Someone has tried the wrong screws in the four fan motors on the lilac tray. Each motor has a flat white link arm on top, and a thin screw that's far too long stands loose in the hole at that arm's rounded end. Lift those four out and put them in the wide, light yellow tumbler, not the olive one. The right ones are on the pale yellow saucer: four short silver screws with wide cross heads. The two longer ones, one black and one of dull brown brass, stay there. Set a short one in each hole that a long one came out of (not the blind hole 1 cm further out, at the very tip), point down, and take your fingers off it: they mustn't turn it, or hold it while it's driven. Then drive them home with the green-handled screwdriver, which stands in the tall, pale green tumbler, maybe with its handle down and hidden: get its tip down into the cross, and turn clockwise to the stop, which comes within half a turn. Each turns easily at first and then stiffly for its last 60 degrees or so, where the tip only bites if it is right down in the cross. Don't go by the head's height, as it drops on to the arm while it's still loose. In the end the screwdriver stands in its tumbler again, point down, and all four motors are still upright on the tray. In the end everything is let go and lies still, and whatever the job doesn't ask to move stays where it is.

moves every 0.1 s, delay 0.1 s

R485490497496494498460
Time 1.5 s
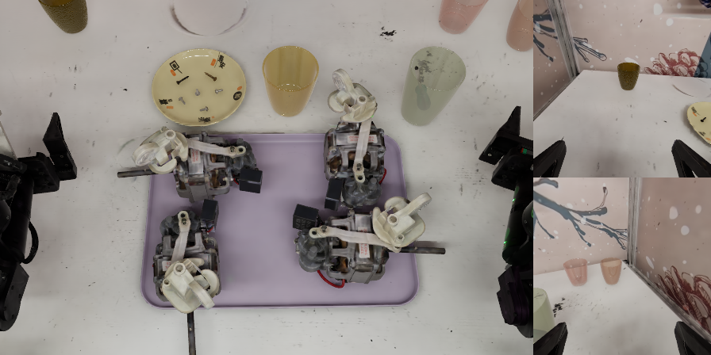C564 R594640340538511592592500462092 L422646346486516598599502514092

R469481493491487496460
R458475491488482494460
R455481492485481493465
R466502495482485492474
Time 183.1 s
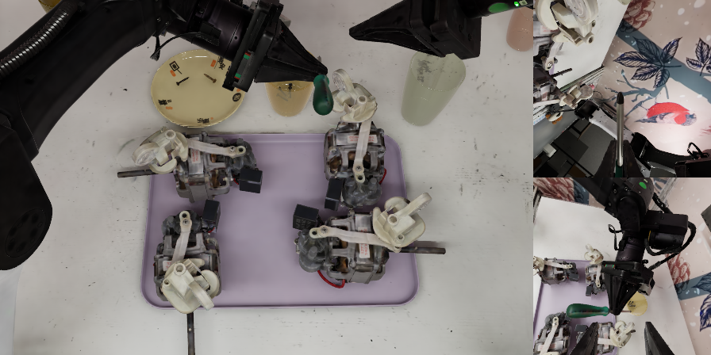C564 R522585337427563525509472596038 L520620344591531473541425552004

R502505495496498501500 L500498501444481516497
R501505496496499501500 L500498501453484513497
R501504497497499500500 L500498501469490508497
R500504498 L501498500482494505497
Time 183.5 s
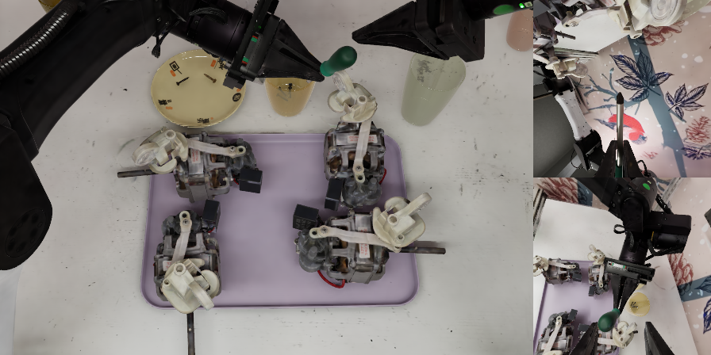C564 R523586336426563523508474596038 L519621343591532473537468587004

R500504500 L501498500490497502497
R500503501 L501498500495498501497
R500502501 L501498500497499500497
L501498500
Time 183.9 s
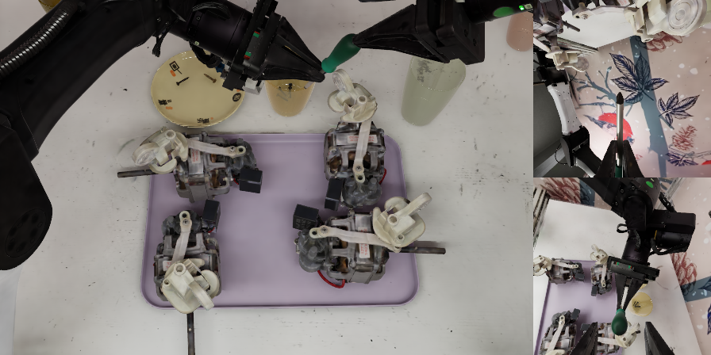C564 R523586335426564522507475597038 L519621343591532473535479591004

L500498500
L500498500
hold
hold
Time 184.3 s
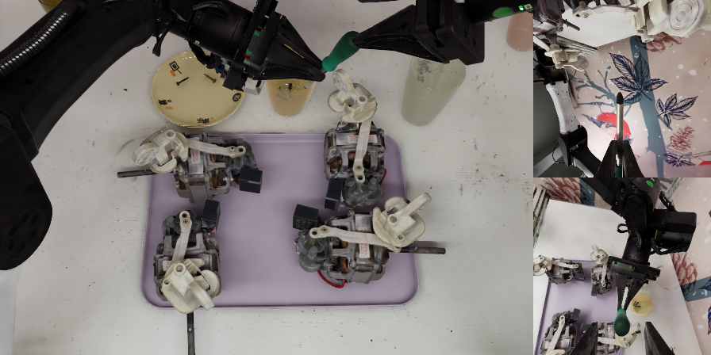C564 R523586335426564522507475597038 L519621344591532473534480592004

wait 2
R500508503500500501500
R499516506
R498519509502500503500
R496509510506499504500
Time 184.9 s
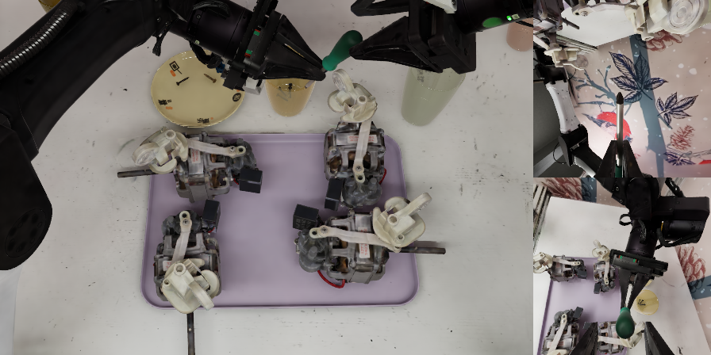C564 R523593336427566519507480598038 L520620343591531473534480592004

R497496507508499505500
R496489505509499505500
R497489504509499505500
R497492502507500504500
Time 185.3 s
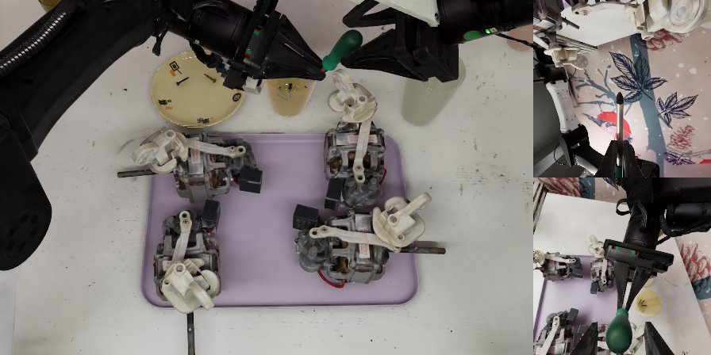C564 R522599339426565519507480598038 L520620343591531473534480592004

R497492501506500503500
R498491499506500503500
R498491497505500503500
R498493496504500502500
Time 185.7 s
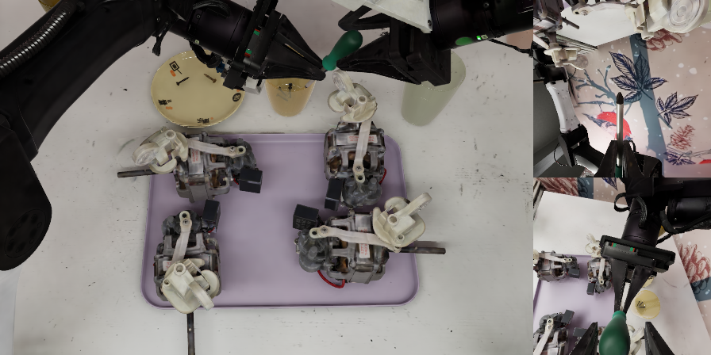C564 R522602340425564519507479597038 L520620343591531473534480592004

R498491497504500502500
R498488497504500502500
R499487497504500502500
R499486497504500502500
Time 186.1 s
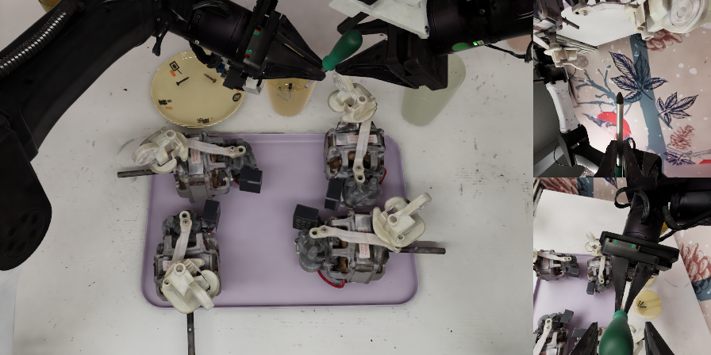C564 R522603341425564519507479597038 L520620343591531473534480592004

R499486496503500502500
R499486496504500502500
R499487497503500502500
R499489497503500502500
R499494498
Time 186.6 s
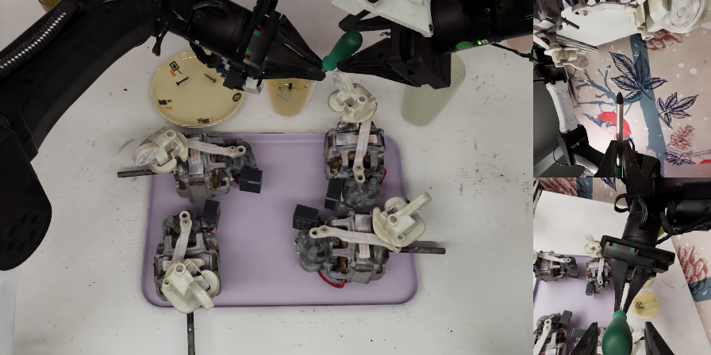C564 R522601340425563521507476597038 L520620343591531473534480592004

R499498500
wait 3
R498501500
R497501499
R497501499
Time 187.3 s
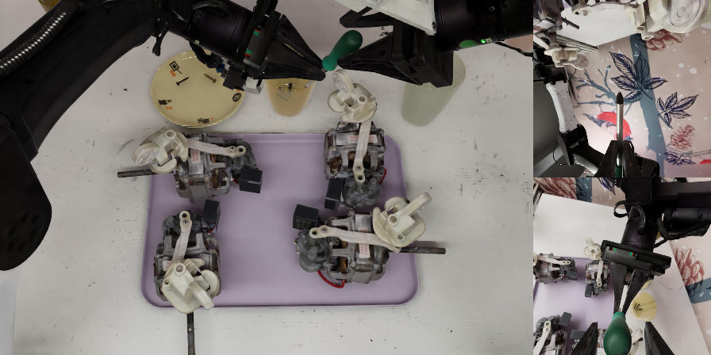C564 R521600340424561522508475597038 L520620343591531473534480592004

R497501498
R497501498
R497501498
R498501498
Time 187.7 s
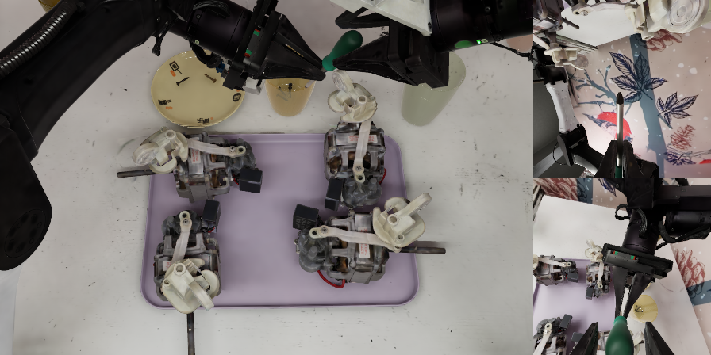C564 R520599339424561521507475597038 L520620343591531473534480592004

hold
hold
R501502499
R501502500
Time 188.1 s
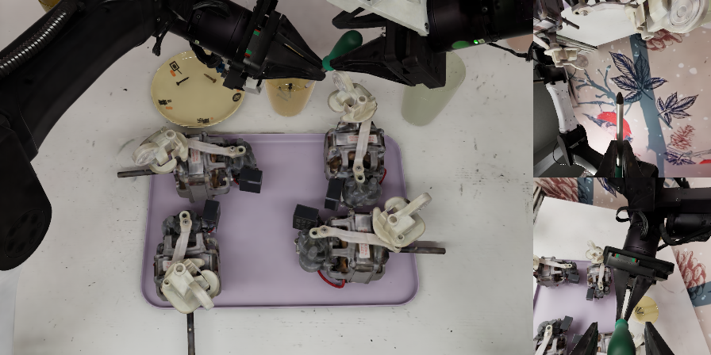C564 R520599339423561521507476597038 L520620343591531473534480592004

R501502500
R501502501
R501502501
hold
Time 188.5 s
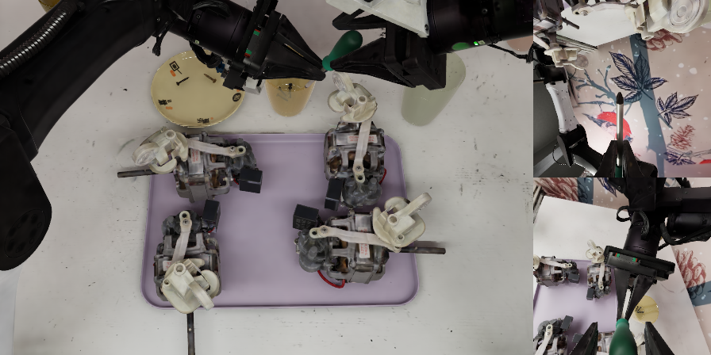C564 R520599339424561521507475597038 L520620343591531473534480592004

hold
hold
R500500500500500500462
R500500500500500500462
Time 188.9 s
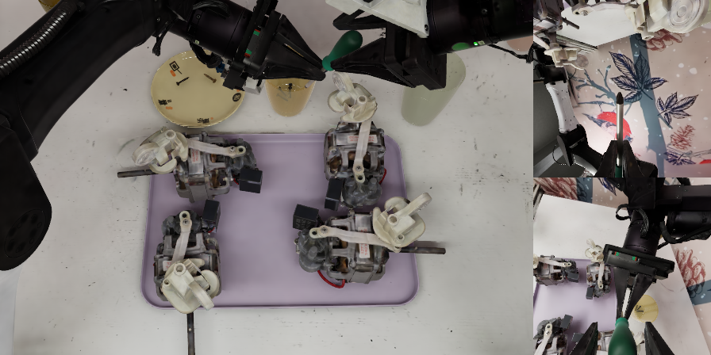C564 R520600339424562522508475597029 L520620343591531473535480592004

R500500499499500500482
R500500500499500500482
R500500500499500500482
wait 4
L500500500500500500519
L500500500500500500519
L500500500500500500514
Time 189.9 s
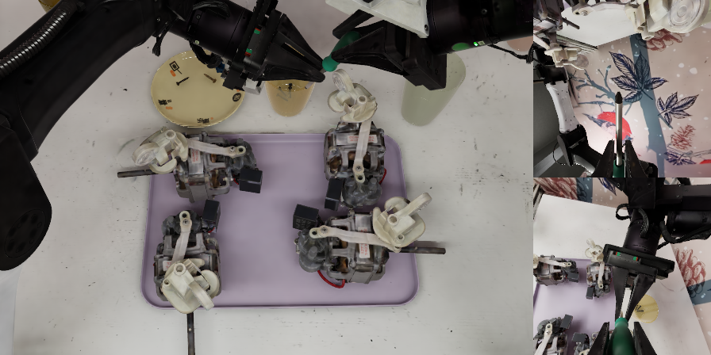C564 R520600339424562521508476597019 L520620343591531473535480592015

R499499501
R499498502
R499499502
R499499502 L488498503500499501500
R499499502 L476496506
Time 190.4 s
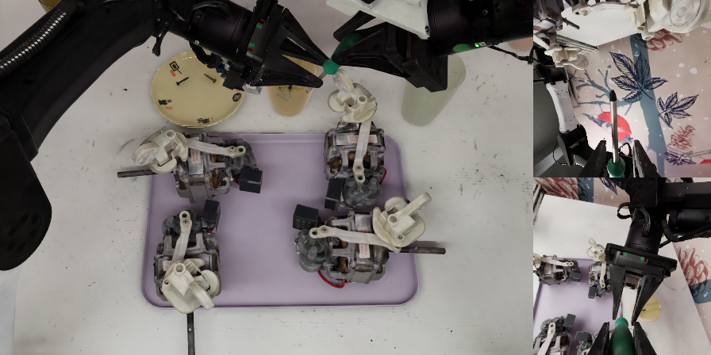C564 R520600338425562521508477597019 L519620343591531472535480592022

R499499502 L465496511504496502500
R499499502 L457495518508492502500
R499499502 L462500516508492503500
R500501501 L463503514509491505500
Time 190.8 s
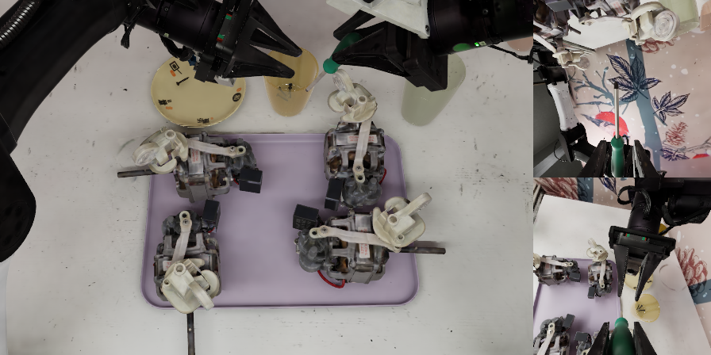C564 R520600338424562521508476597019 L510619346592532478530479593022

R501502500499500499490 L464505515510490506500
R501504499 L459510518510487507500
R501504499 L469509518509489506500
R501507498495502497490 L467508519510489507500
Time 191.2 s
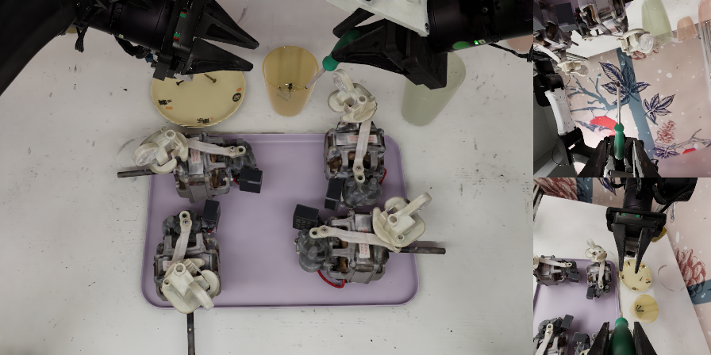C564 R520599339424562522508476597019 L498619349592536489522475594022

R499509498492503495490 L466508520510488507500
R498512498490504493490 L458510520509486508500
R500511497491503493490 L466508518508489507500
R501512497490503493490 L465506519508488507500
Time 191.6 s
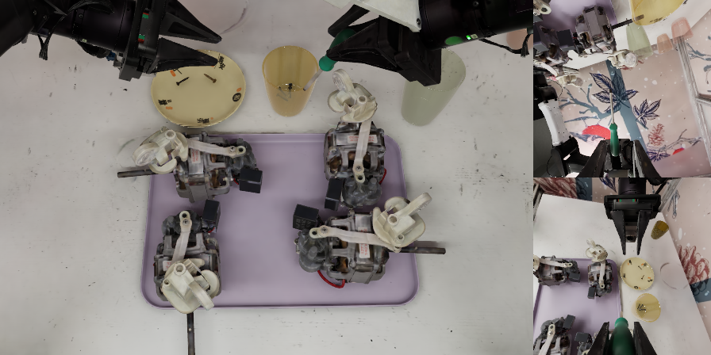C564 R519600339426564520509479597019 L487620353591541501512470595022

R501512497490503493490 L465508518508488508500
R499512497489503492490 L457511519508486509500
R500512496491503493490 L465508518507488508500
R500512496491503493490 L464508519508488508500
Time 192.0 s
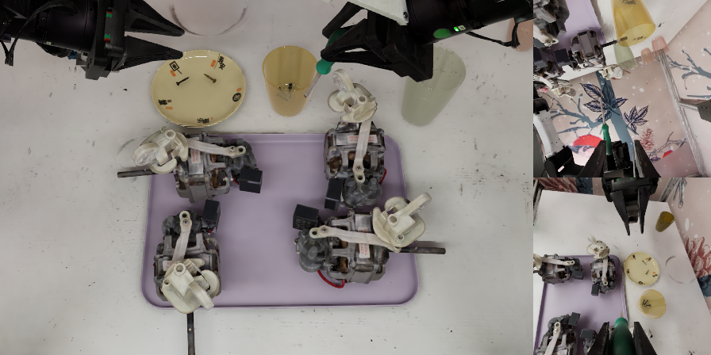C564 R517601340430569517510485598019 L476621356588545514503466594022

R501513496490503493490 L463508519508488508500
R499513497489503492490 L456510520507486509500
R499515497488503492490 L450509523508483510500
R499516495488503491490 L450508522508483510500
